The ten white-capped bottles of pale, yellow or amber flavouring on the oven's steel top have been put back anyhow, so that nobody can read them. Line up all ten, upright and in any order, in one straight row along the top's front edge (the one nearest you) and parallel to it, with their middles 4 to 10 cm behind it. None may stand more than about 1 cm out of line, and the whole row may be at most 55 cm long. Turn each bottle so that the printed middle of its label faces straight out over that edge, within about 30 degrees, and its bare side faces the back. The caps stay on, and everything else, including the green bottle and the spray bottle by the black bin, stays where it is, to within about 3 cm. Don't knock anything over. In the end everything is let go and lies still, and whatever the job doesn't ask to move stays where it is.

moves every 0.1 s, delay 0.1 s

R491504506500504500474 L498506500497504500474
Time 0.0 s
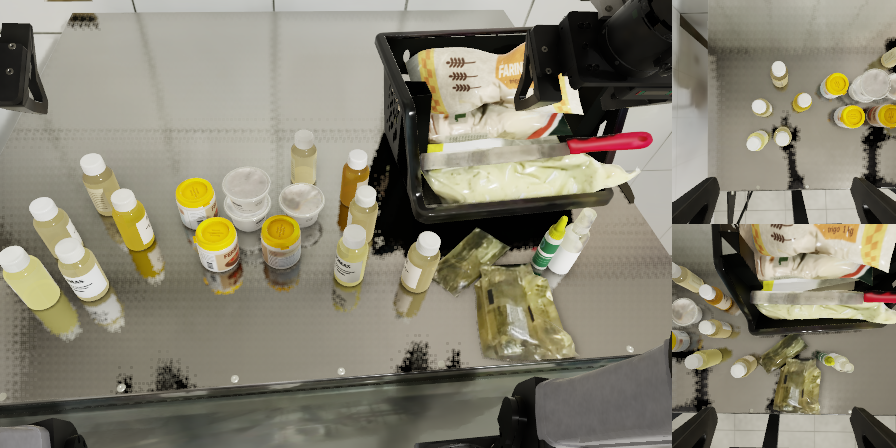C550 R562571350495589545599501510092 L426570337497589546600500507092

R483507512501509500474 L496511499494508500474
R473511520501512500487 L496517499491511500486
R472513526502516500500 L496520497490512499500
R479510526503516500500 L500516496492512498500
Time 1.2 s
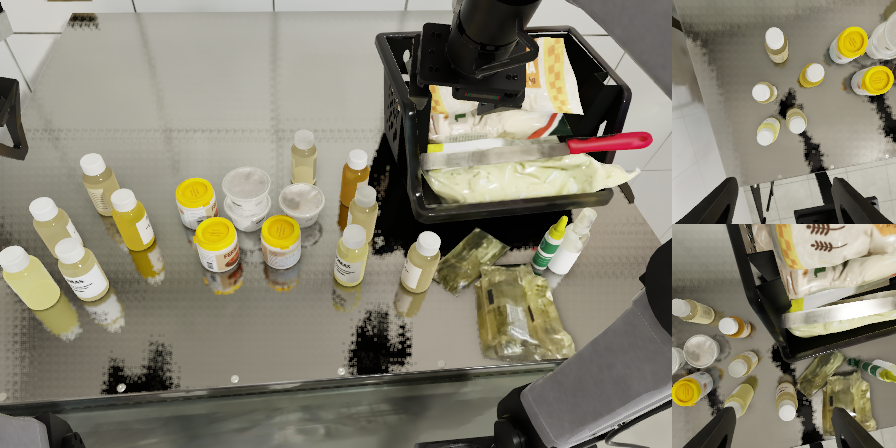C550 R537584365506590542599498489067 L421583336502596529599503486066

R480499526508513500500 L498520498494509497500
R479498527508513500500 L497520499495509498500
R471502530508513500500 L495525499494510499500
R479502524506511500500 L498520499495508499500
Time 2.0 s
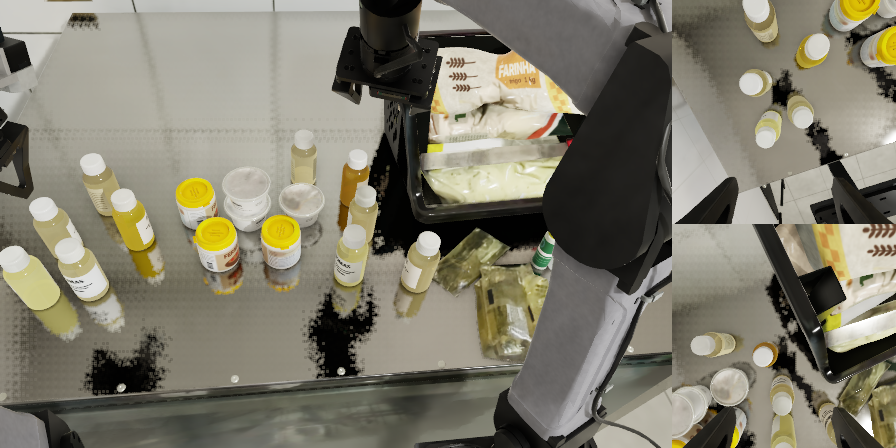C550 R520593377514589543596498472067 L418595335505598518596500472066

R482510519505511499500 L493520497494508501500
R483511520505512499500 L492521498494508502500
R477516524506513499500 L491527496493509502500
R483514517504510498500 L493522495494507501500
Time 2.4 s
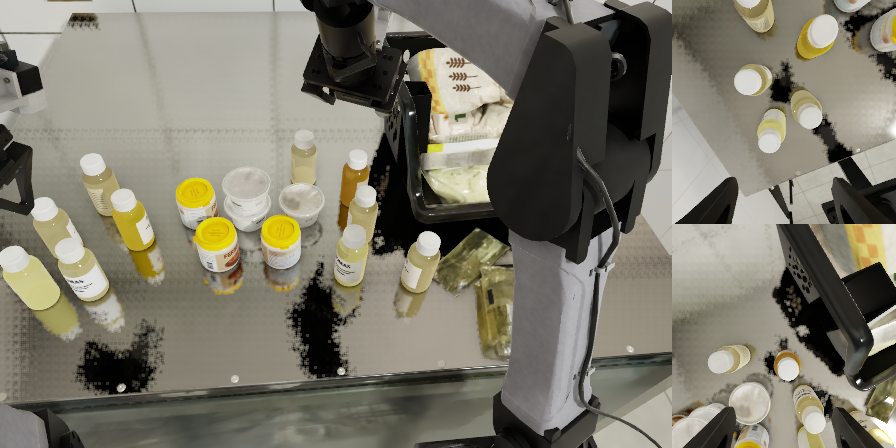C550 R512599383518588543593498464067 L416601335505599513594500465066

R484516516504510498500 L492521495494507502500
R483515518505511498500 L492522496494508502500
R480517520505512498500 L492525495492508502500
R485517514504510497500 L493522495493507501500
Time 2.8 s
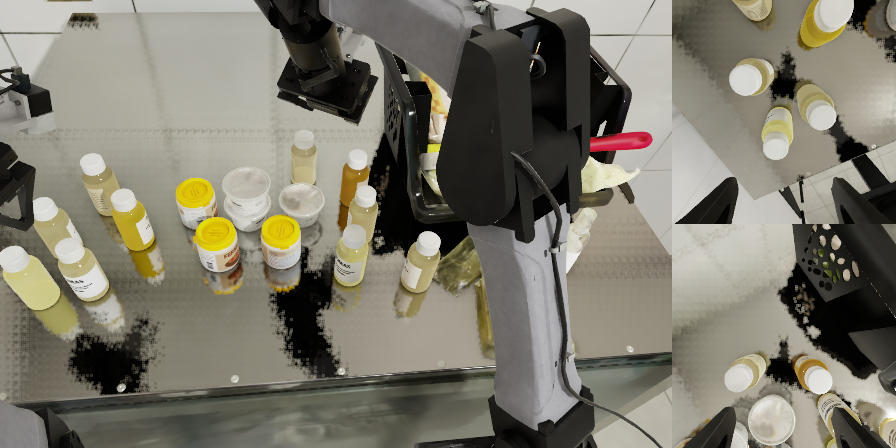C550 R506605387521588543591499458067 L414606335503600509592501460066

R490516510502509496500 L494519494494506501500
R494511508502508496500 L495516494495505501500
R494508509503508497500 L496515494494505501500
R496509504501507496500 L496515494494504501500
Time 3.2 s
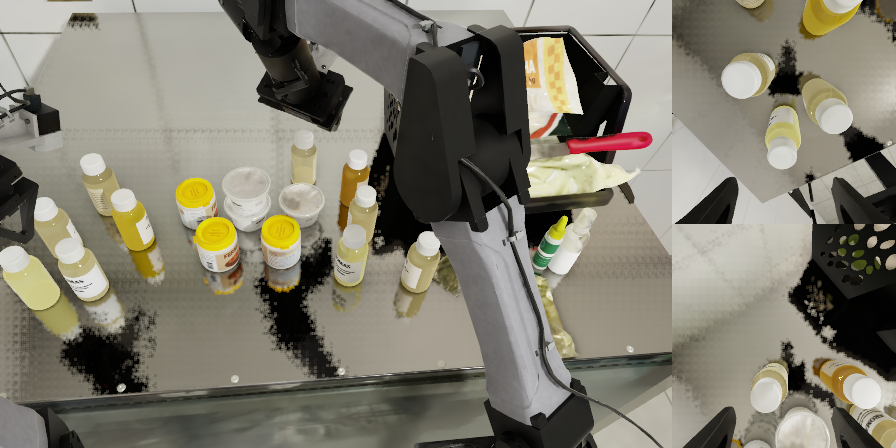C550 R499612393523587544587502451067 L412612335501600505589501454066

R498509501500506495500 L497513494494504500500
R499507500500505495500 L498512493495504500500
R502506499499504494500 L499511493495503500500
R502506499499504494500 L499510493495503499500
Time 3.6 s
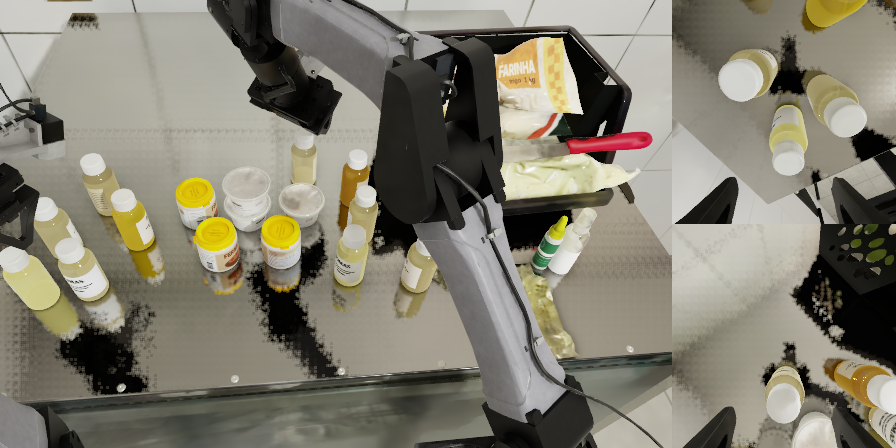C550 R496615395524586544585503447067 L411614336500600503587502451066

R502506499499504494500 L499510493495503499500
R502507498499504494500 L500510493495503499500
R504505496499503494500 L500509492495502499500
R505503495499502494500 L501507492495501499500
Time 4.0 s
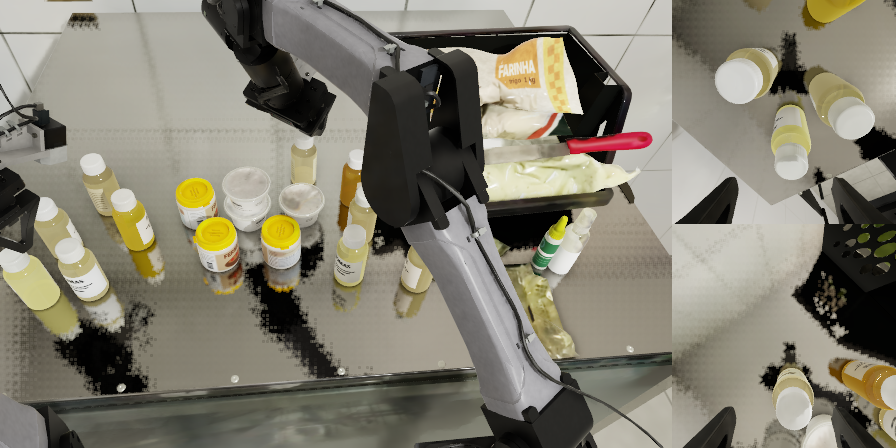C550 R494617397525586544584503445067 L410616336499600502586502449066

R507501495499502494500 L501506492495501499500
R507501495499502494500 L502506492496501498500
R506501495499501494500 L502506493496501498500
R506501496499501494500 L502505493496500498500
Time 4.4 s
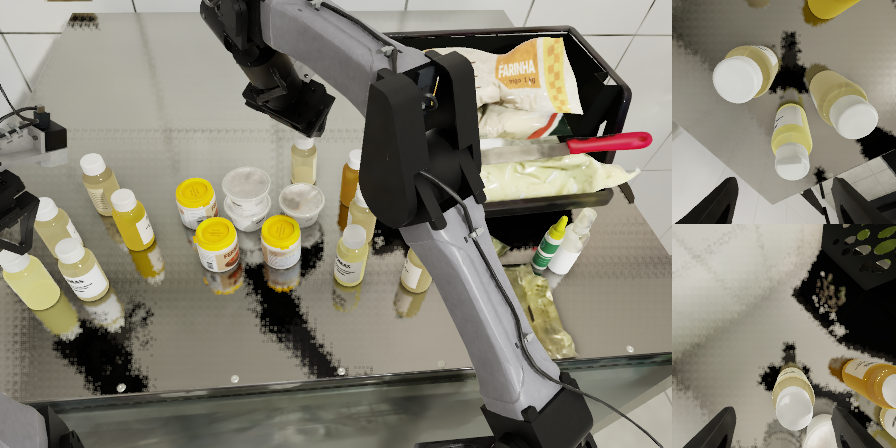C550 R494617396526586543583502445067 L410617335499600501586502449066

R505501497499501495500 L501503495497500499500
R504501498500501497500 L501501495
R503500498 L502500495
R502500498 L502500495
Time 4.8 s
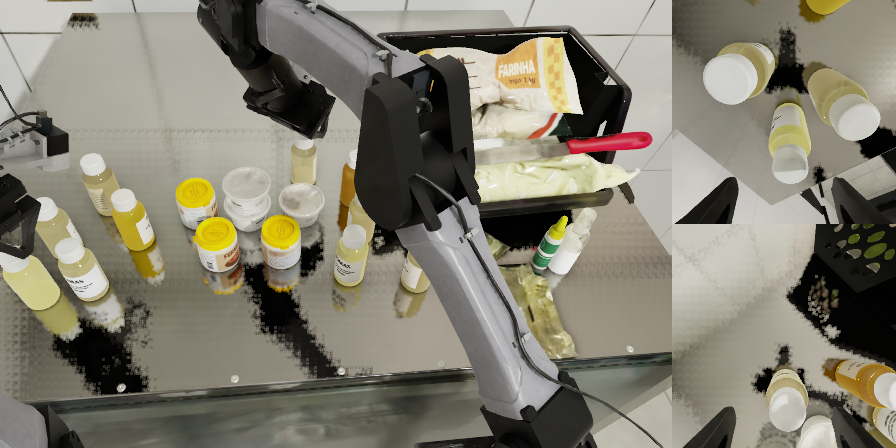C550 R495617396530585543583499444067 L410618335499600499586500448066

R501501498 L502499496
R501501498 L501499497
L501499498
R499496500
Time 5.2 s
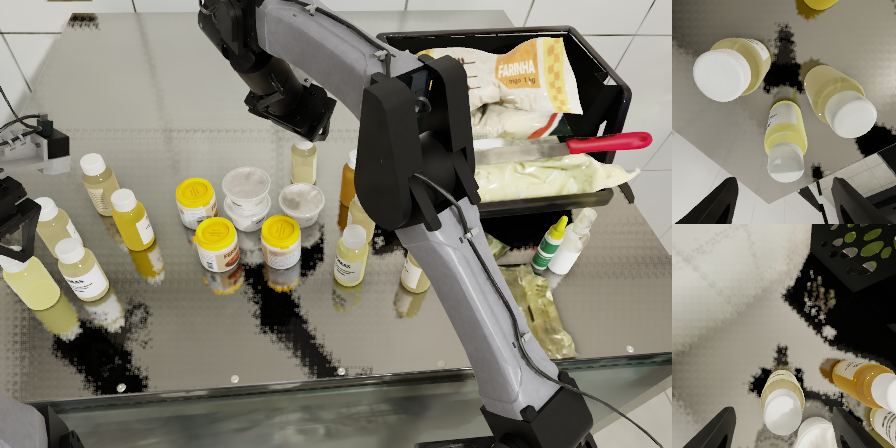C550 R496619395532585542583497444067 L410618334500600498586499448066

R498494501
R498493502
R498493502
R498493502
R498494502
R498494502
R498494501
R499495501
R499497501
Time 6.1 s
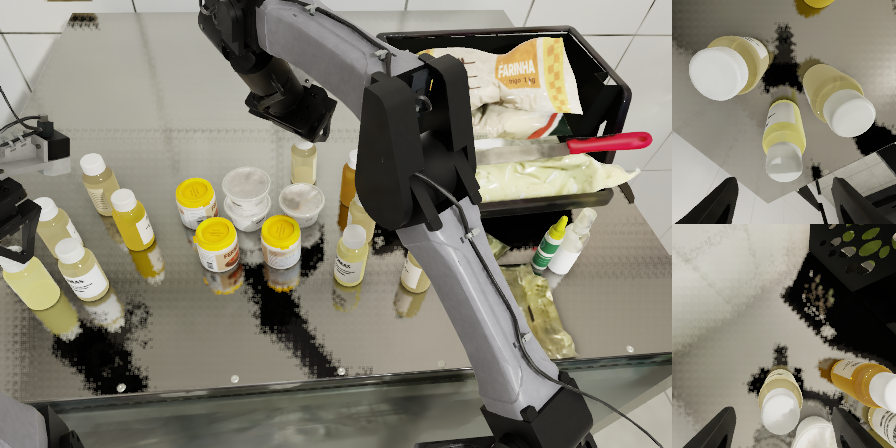C550 R496618395532585542583497444067 L410618333500600497586499448066

hold
hold
hold
R499508501 L499506500
R499513501 L498511500
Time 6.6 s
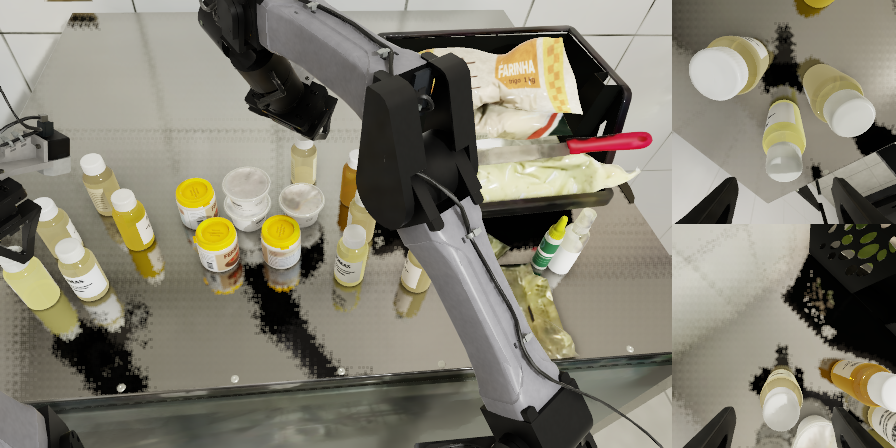C550 R496618395531585542583498444067 L411618333500600497586498448066

R499515500 L498512501
R499514500 L495511506503500501500
R499510501 L494510508504500501500
R499508501 L494511509504500501500
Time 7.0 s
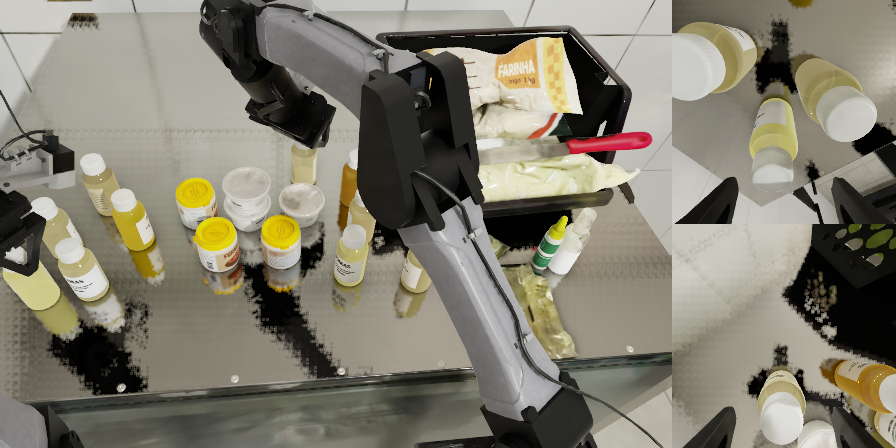C550 R496621395532585542583497444067 L411621331501600494586496449066

R499507500 L495511509503500501500
R499507500 L496511509503501501500
R500508500 L496512509503501501500
R500507500 L497512508
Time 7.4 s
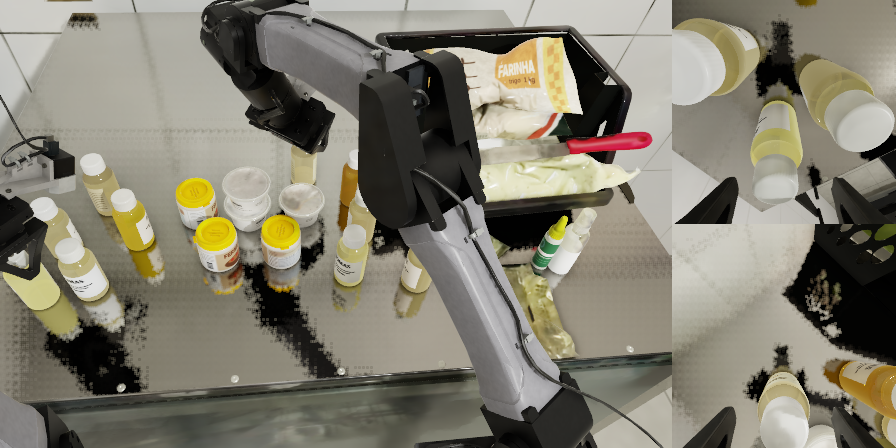C550 R496624395531585542583498444067 L411624331501600496586497449066

R500505499 L497509508
R500502499 L497507509
L497505509
L497505508
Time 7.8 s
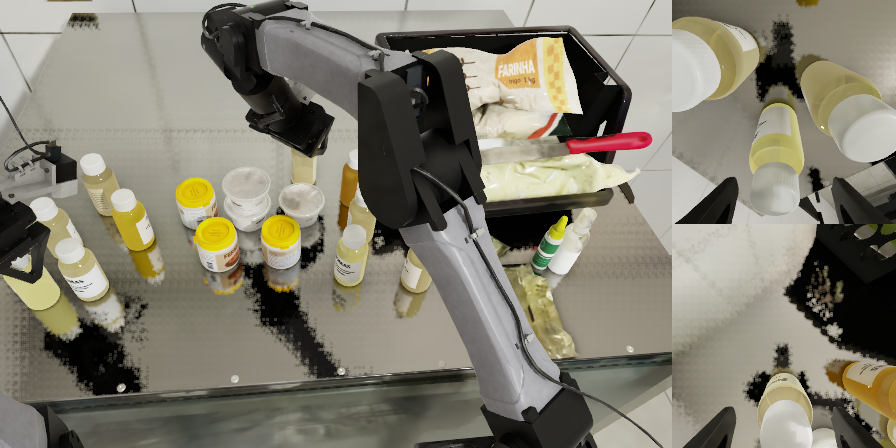C550 R496626396531585542583498444067 L411625331501600496586498449066

L497505507
L497505507
L498505506
L499505504
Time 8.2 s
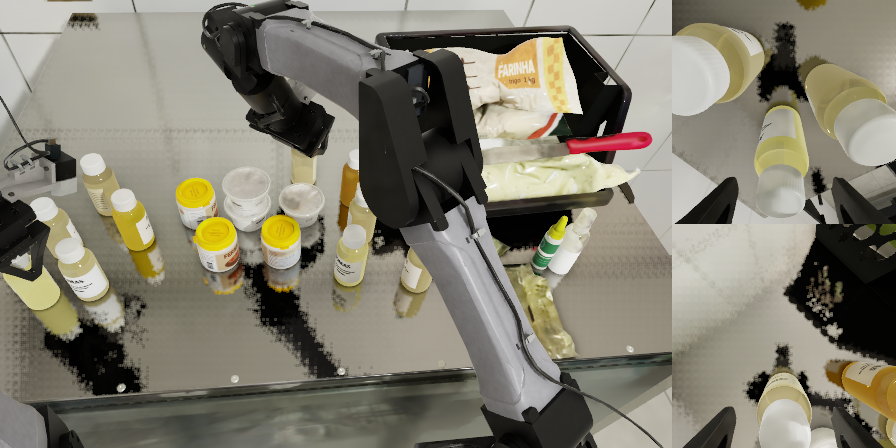C550 R496626395531585543583498444067 L410625332500600498586499449066

L500504502
L500503501
hold
hold
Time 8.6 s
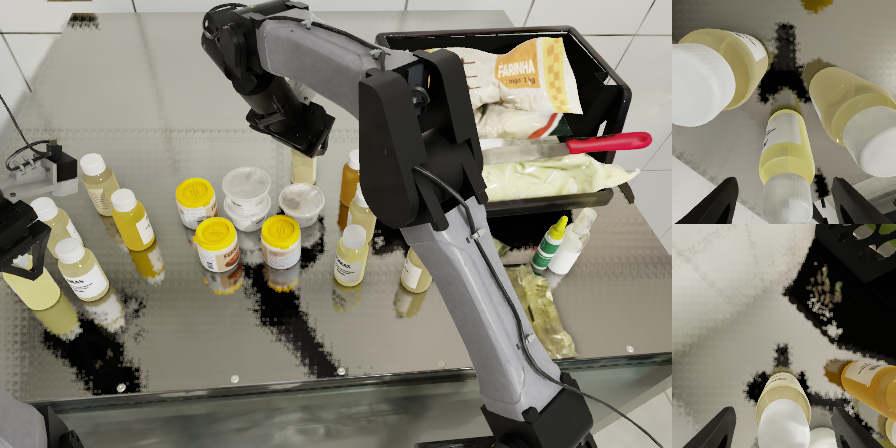C550 R496626395531585542583498444067 L410627333500600498586499448066

hold
hold
R500501500499500500460 L501500500500500500460
R500501500499500500460 L501500500500500500460
R500500500499500500471 L501500500500500500472
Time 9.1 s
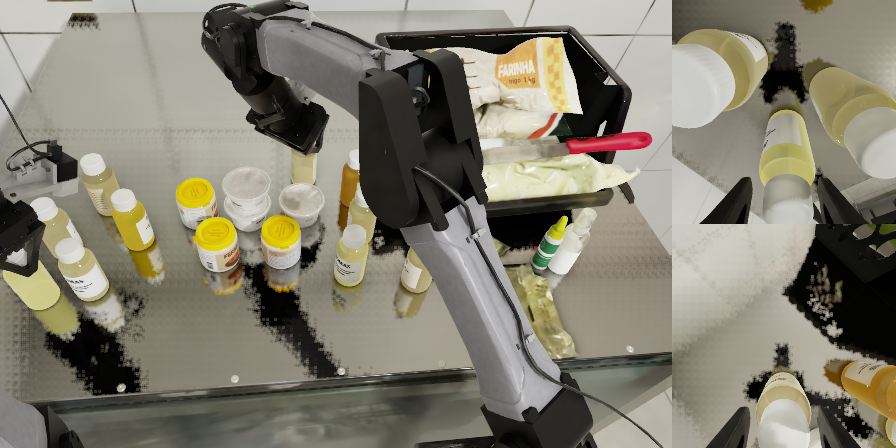C550 R496626395531585542583498444038 L410627333500600498586499448038

R500500501500500500489 L500500500500500500489
R499500501500500500490 L501500500500500500490
R500500501500500500491 L501500500500500500490
R500500501500500500491
R499497501500493500490 L500497499500493500490
R499493501500486500490 L500495499500487500490
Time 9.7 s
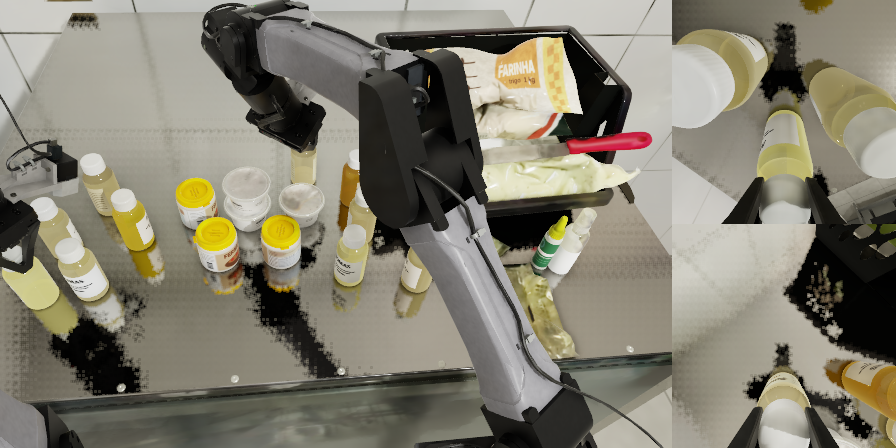C550 R496626395531585542583498444029 L410627333500600498586499448029

R499490500500479500490 L500493499500482500490
R499487502500475500490 L501492499500479500490
R497482506502474501490 L501490499500477500490
R496480510503474502490 L501489499500476500490
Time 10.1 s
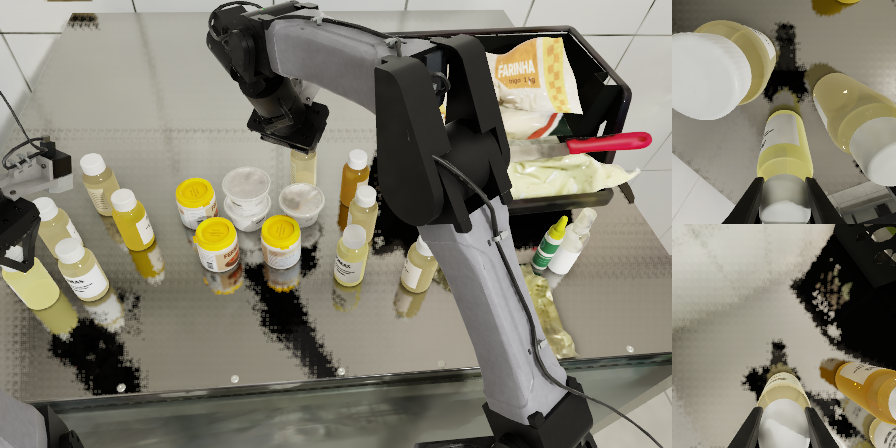C550 R495624392523587544592495460029 L410627333500600498592499460029

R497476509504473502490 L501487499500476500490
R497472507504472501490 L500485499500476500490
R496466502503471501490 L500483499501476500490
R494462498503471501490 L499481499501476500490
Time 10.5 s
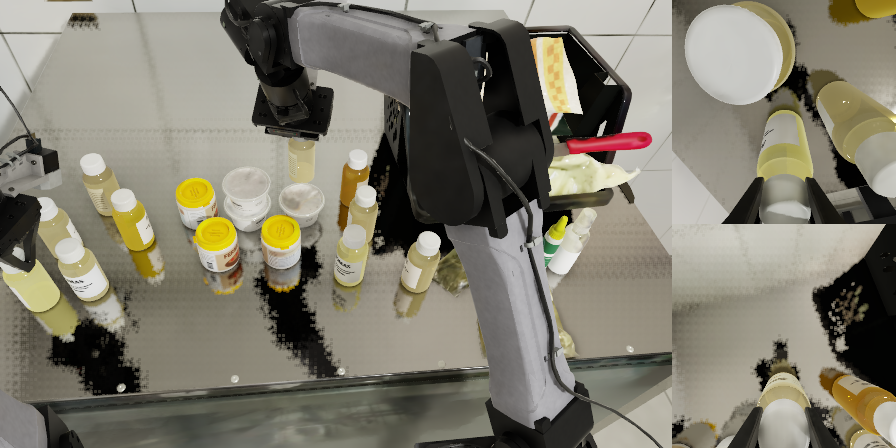C550 R494618392510587548599497485029 L410627332501600496598498479029

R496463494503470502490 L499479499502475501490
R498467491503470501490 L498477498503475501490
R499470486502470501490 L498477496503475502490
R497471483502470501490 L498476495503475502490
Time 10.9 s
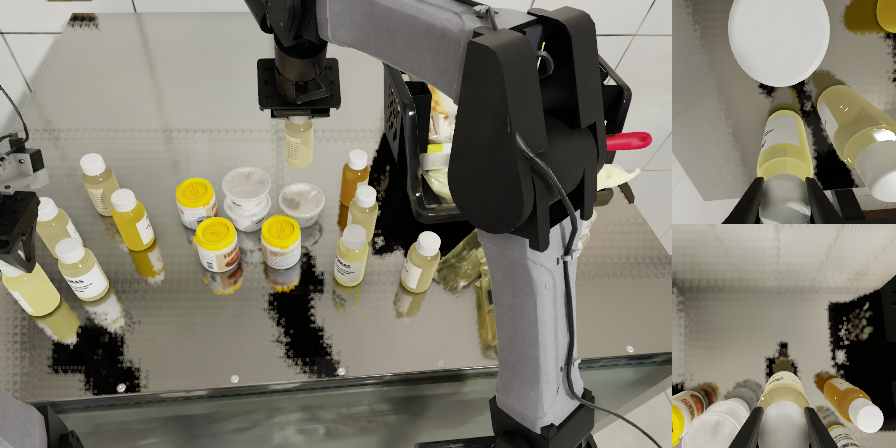C550 R493607389495587549599498513028 L411626331502600494600498500029

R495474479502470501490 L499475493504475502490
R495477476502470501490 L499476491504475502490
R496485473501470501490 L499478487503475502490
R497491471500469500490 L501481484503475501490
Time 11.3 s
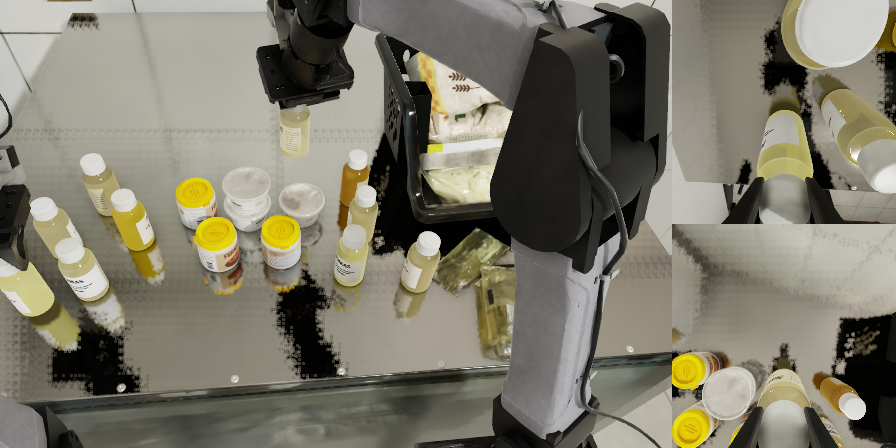C550 R491598382480586547592499540028 L410623329501600496598499521029

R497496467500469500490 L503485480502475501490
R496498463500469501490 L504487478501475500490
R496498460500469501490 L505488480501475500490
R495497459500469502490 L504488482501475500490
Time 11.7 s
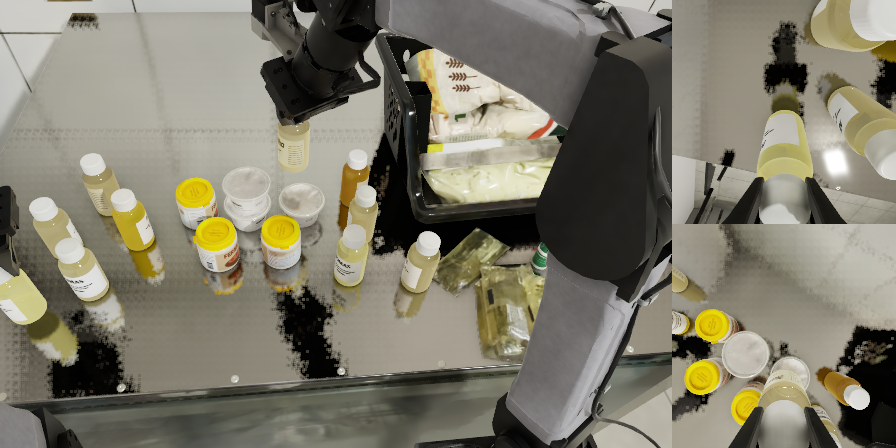C550 R491596372469587539577499564028 L410622325501600497591500541029

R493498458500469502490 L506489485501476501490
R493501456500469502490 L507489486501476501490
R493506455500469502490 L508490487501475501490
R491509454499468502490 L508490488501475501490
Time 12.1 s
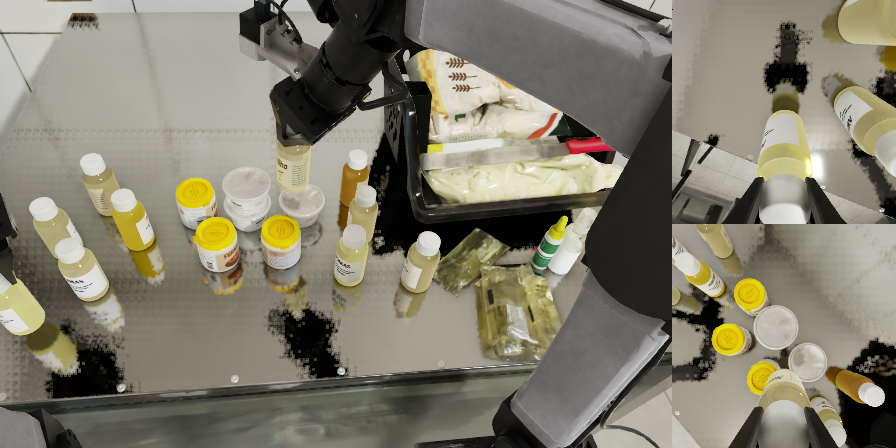C550 R492595360460587529558499582028 L412621321501600497581501559028

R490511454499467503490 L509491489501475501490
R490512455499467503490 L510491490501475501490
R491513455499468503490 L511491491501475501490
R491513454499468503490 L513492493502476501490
